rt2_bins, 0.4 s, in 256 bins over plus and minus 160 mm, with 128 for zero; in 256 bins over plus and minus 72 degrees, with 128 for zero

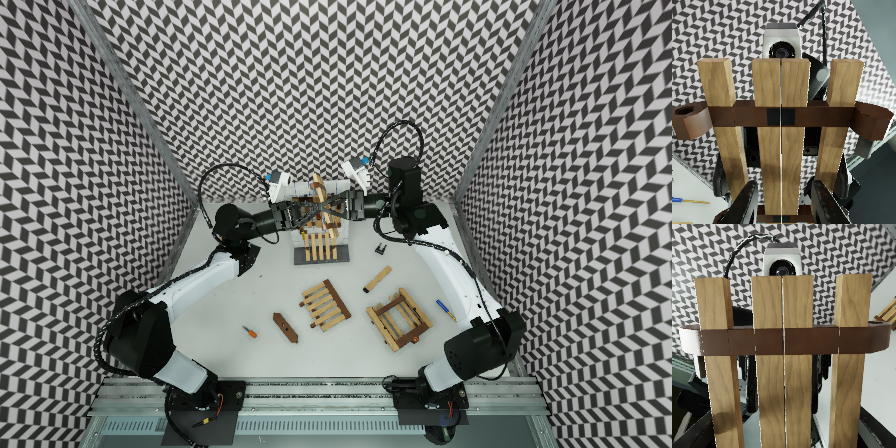R 319 -33 420, 8 99 -14, 62 -16 -77, 71. L 320 -9 419, 11 -96 28, -61 16 77, 31. Camera -113 -59 887, 63 1 -77, 0 -100 -1

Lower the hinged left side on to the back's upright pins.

0 128 128 128 128 128 128 173 128 128 128 128 128 128 166
